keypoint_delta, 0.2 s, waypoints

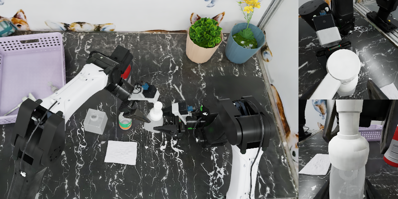R 84 802 333, -100 3 -4, -4 -1 100, 52. L 59 732 338, 78 53 -34, -39 0 -92, 68. Camera 858, 6 89 46, 100 -7 0

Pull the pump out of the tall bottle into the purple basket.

R500500500498499540502501460 L506501499501504500502500509
